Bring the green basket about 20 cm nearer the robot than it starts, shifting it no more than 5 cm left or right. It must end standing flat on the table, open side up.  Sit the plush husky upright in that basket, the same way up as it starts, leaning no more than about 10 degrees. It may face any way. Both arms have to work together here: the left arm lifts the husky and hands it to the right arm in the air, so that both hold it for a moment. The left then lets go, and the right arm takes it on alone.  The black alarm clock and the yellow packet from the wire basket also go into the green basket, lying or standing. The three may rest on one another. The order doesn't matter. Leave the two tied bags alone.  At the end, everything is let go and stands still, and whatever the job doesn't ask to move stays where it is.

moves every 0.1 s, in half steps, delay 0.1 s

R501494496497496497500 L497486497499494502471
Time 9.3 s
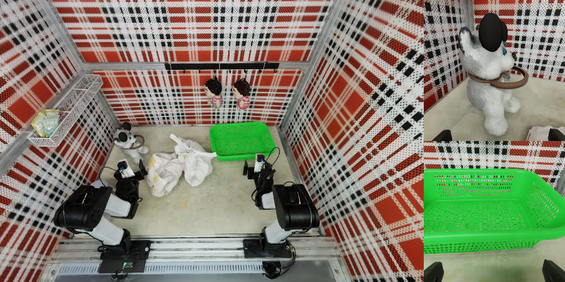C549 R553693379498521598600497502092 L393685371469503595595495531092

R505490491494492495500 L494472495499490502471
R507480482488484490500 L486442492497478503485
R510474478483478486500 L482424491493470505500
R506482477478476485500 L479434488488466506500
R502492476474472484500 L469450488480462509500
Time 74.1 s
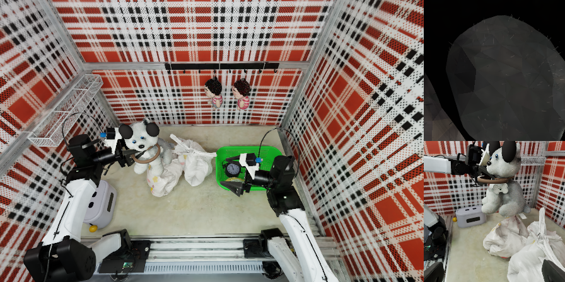C549 R506633330403503523523499597091 L430630355589505545546498411063

L570486441507528498490
L584488437505532497490
L564486446505524497490
L560484453507522498490
L567486458508522496490
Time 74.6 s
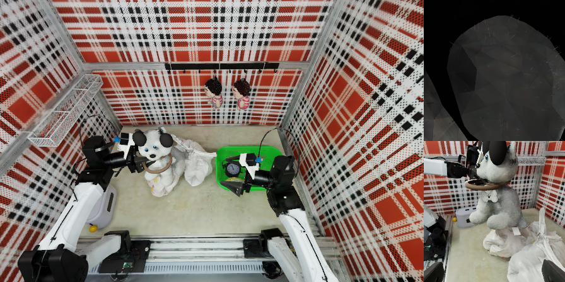C549 R506633330403503523523499597091 L444631347596504527527498404063

L581490457508526496490
L562492465505520497490
L558492475505516497490
L565494480505518497490
L581498475504522495490
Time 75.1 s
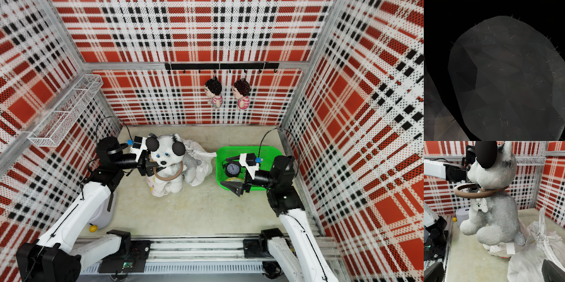C549 R506633330403503523523499597091 L457632341599503512512499401063

L562496478504518495490
L552490483507514495490
L548486485508512493490
L550486486508514493490
L548482485508514493490
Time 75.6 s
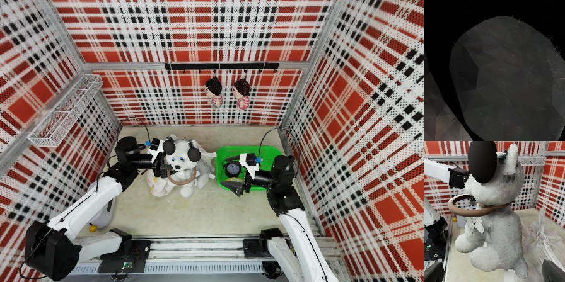C549 R506633330403503523523499597091 L471636339600504498498497400062

L536474488509510492490
L527466488512508492490
L523460488512506492490
L520460488512506492490
L520462488512506492490
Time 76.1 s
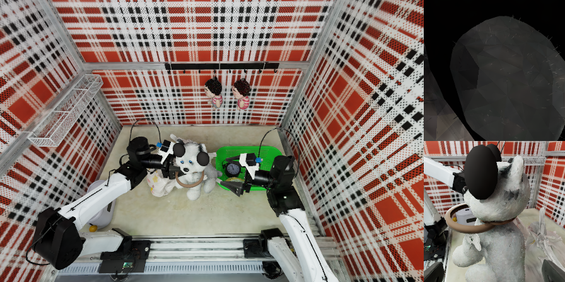C549 R506633330403503523523499597091 L477638338600504492492496400062

L520464488511506493490
L520464488509506492490
L514462488509504492490
L509462489509504492490
L505462491509502492490
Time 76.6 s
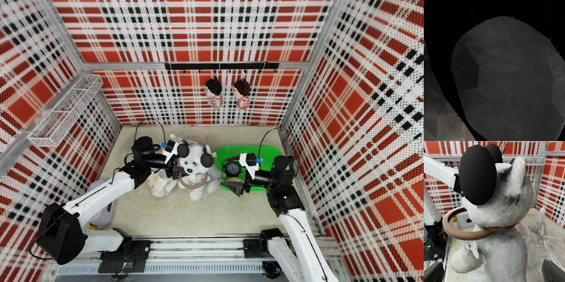C549 R506633330403503523523499597091 L480639338599503489489496401062

L503462490509502492490
L503462490509502492490
L503462490509502492490
L503464490508502493490
L502464488508502493490
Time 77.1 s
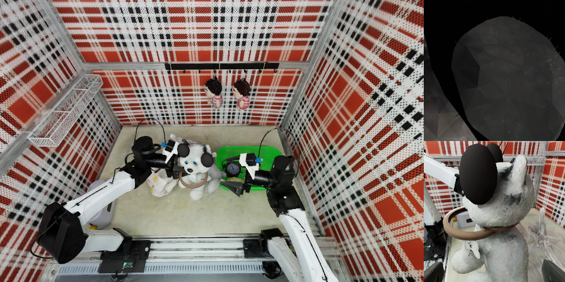C549 R506633330403503523523499597091 L480639338599503489489497401062

L502464488508502493490
L502464488508502493490
L502464488508502493490
L502464488508502493490
L502464488508502493490
L502466488508502493490
L500474490507500495490
L498482493
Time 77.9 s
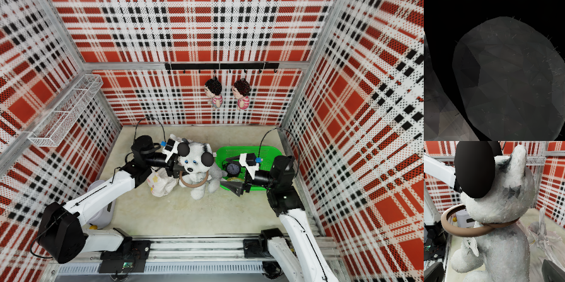C549 R506633330403503523523499597091 L481636337599501488488499401062

L498486493
L496486492
L496486492
L496486492
L495486493
L495486493
L497488495
L498492496
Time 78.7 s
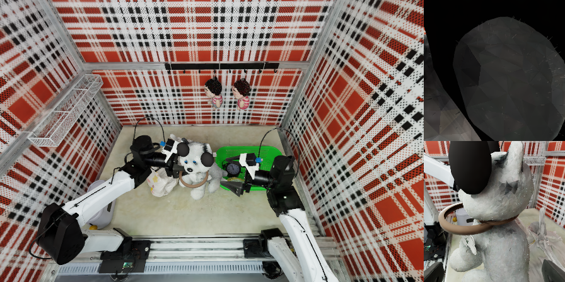C549 R506633330403503523523499597091 L480635337599501488488500401062

L498492496
L498492496
R486500504499500502500 L498492496
R474498510 L498494496
R451496520499498504500 L498492496
R437494534498500506500 L498494496
R432492540498502509500 L500494497
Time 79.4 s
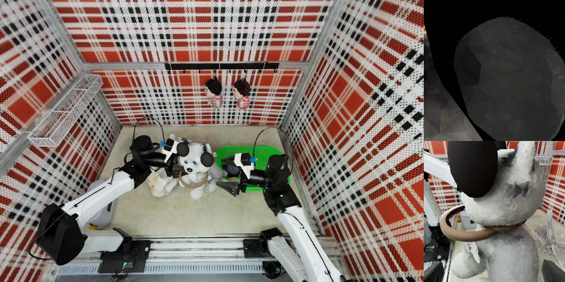C549 R499634330402503517518501598091 L480635337599501488488500401062

R440486539501506508500 L500494497
R464478532505510509500 L500496497
R474470523508510509500 L498496499
R475468518509508508500 L498496499
R479474517508506506500 L498496499
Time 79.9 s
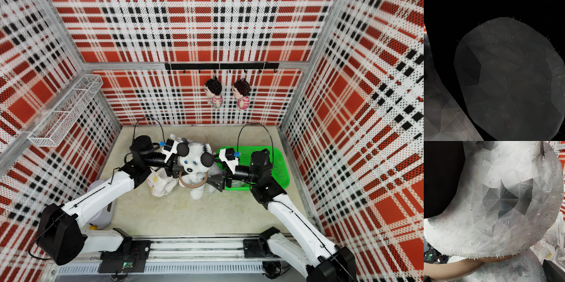C549 R489636335402502517518505598091 L480635337599501488487500401062

R482478516506506505500 L498496499
R483480515506504505500 L498496499
R480480512503504505500 L498496499
R484480510503504505500 L498496499
R483484509503504505500
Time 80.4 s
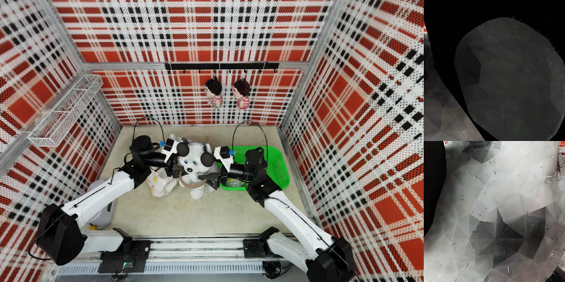C549 R486635336402501518518504598091 L480634337599501488488500401062

R483486509
R481488511
R484490510
R490492510
R494494508
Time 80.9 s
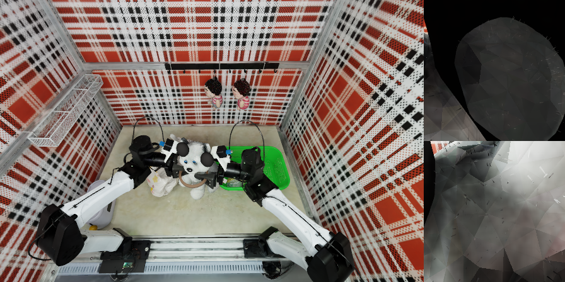C549 R483634337402500519519503598091 L480634337599501488488501401061

R495494506
R496492505
R498492506
R498492506
R498492506500502500460
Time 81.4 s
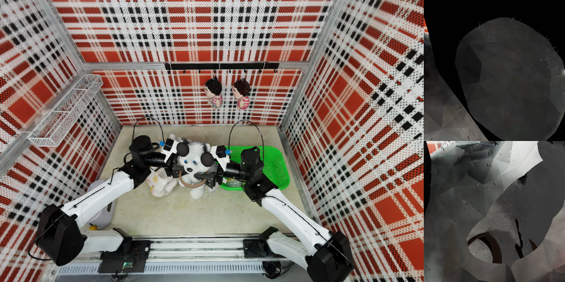C549 R483634337402500519519503598091 L480634337599501488488501401061

R498494506500502500460
R496492505502502501460
R498492506502502501460
R498494506502502501460
R499492504502500501460
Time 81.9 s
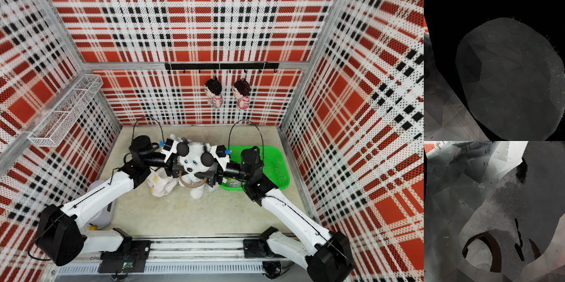C549 R483634337402500519519503598082 L480634337599501489489501401061

R498492506
R498494506
R497494503
R497492503
R497492503
R497492503
R497492503
R499492504
R497494503
R497494503
R499496502 L503502497
R500496503 L503502497
R499496502
R499496502 L503502497
R499496502
R499496502 L501502496500502500531
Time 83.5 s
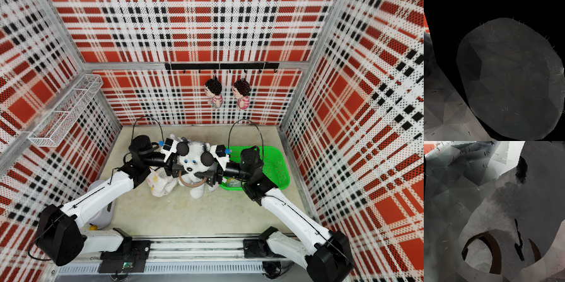C549 R482634337402500519519503598082 L480634337599500489489501401061

R499496502 L503502497500502500531
R499496502 L501502498500502500525
R500492500 L500508503
R501488498 L499510504
R501488498 L499510504
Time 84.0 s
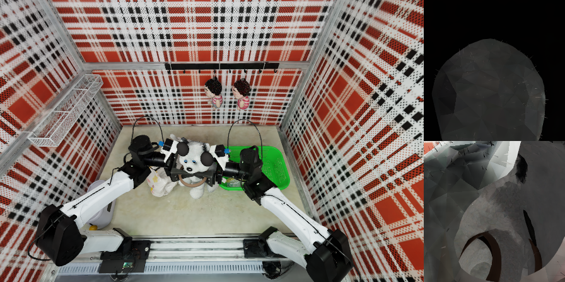C549 R482635338402501519519504598081 L480633336599500487487503401091

R501488498 L487510507
R501488498 L475510508
R516490500503506503490 L446510510496496505500
R530490501503510503490 L422510512495494506500
R533490501502510501490 L427516511495494506500
R557496505502518501490 L440528508488490511500
R577508510498524499490 L450538511485486516500
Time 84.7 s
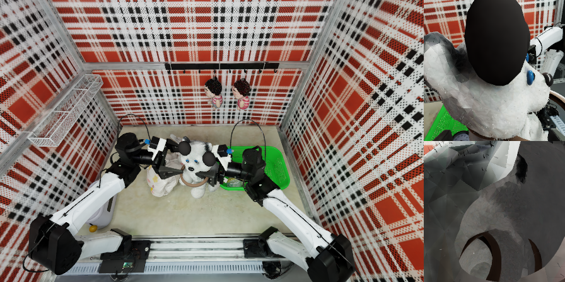C549 R485632337402499522522502598081 L470629337600499490490508401091

R588516512497526497490 L449538516482482519500
R586522518495526496490 L459532513485482516500
R580530528495524496490 L470536509483486515500
R577540536494524495490 L478540508483488512500
R552538524494514495490 L483536512483490509500
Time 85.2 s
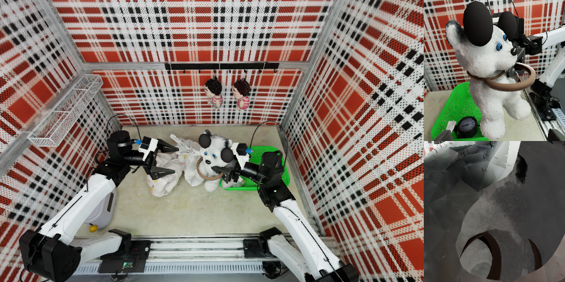C549 R503632344410500544544502590081 L462630338600506498497506400091

R551534520495514496490 L487532513485492509500
R557528522500514497490 L491528511487492507500
R573532533500520497490 L493526512488492506500
R551526523500514497490 L493528512488492506500
R548524523503512497490 L494528513488492506500
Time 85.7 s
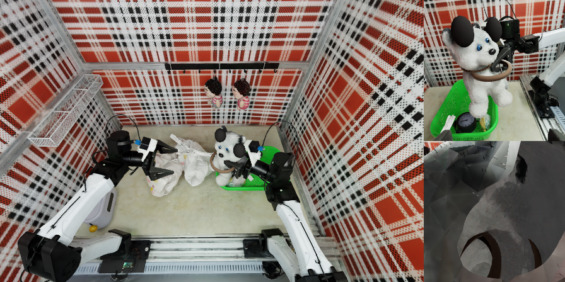C549 R516637351418502557557504582081 L462630337600507498498504400091

R553526527503514497490 L493528515488492506500
R571530539503520497490 L493528515488492506500
R553526527501516498490 L493528515488492506500
R550524527503514497490 L494528513488492506500
R554522528504516495490 L494528513488492506500
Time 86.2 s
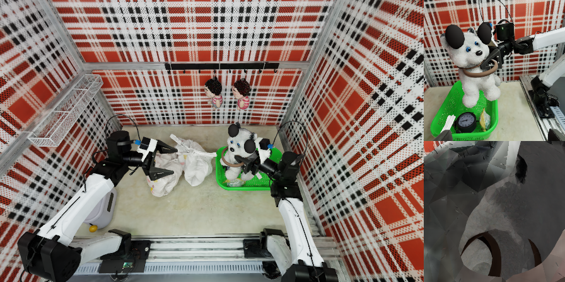C549 R527640358425504566566505575081 L461631338600507499499504400091

R573526540504522495490 L496526512489494504500
R554522528503516497490 L496524512489494504500
R553522527505516497490 L494524511489494504500
R556522529505516497490 L494524511489494504500
R572528538504522495490 L494524511489496504500
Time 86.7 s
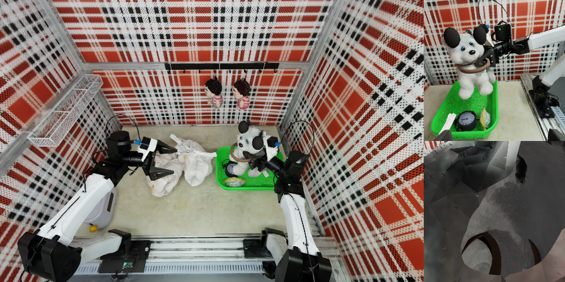C549 R539643365435504576576504565081 L461631338600507500499503400091

R554526528503516497490 L497524510492496504500
R550532524504516495490 L497524510492496504500
R554538525507516495490 L497522510492496504500
R566552533505520494490 L497522510492496504500
R552544524504516495490 L497522510490496502500
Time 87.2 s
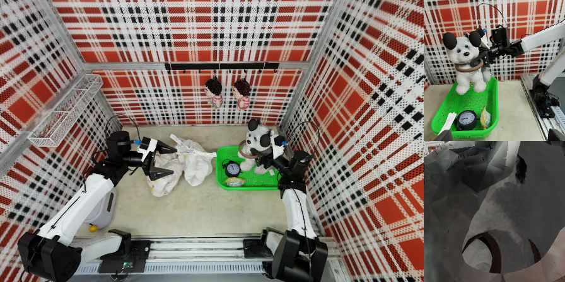C549 R550650372444506583583505556081 L461631338600508500499503400091

R542548518507512495490 L497522510490496502500
R540552514509510495490 L497522510490496502500
R546568516508512493490 L497524510490496502500
R535552510507508495490 L497524510489496504500
R526550506509506495490 L498524509489496504500
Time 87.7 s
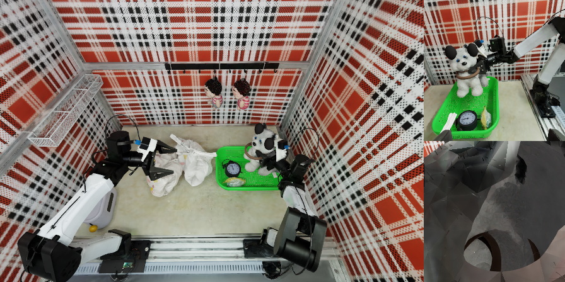C549 R557662376450508586587506549081 L461631338600507500500504400091

R522552502512504492490 L498522509489496504500
R524574502511502493490 L498522509490496502500
R518556497507502495490 L498520509490496502500
R514544496509500495490 L498520509492496504500
R508534493513498493490 L498520509492496504500
